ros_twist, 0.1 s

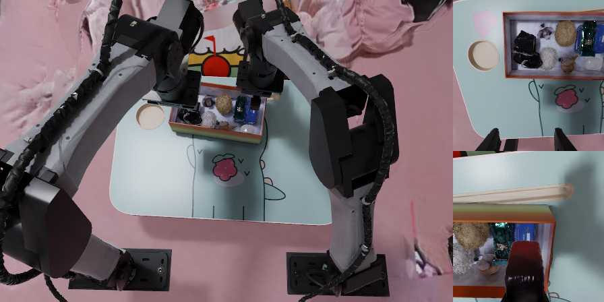R 402 -59 122, 1 1 -100, -12 -99 -1, 16. L 338 110 225, 17 0 -99, -11 -99 -2, 48. Camera 57 3 819, 28 1 -96, 2 -100 0

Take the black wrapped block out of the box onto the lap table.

right_twist: {linear: {x: -0.073, y: -0.253, z: -0.089}, angular: {x: -0.03, y: -0.11, z: -0.01}}
right_gripper: {position: 0.010}
left_twist: {linear: {x: 0.075, y: -0.174, z: -0.166}, angular: {x: 0.01, y: 0.30, z: -0.11}}
left_gripper: {position: 0.042}
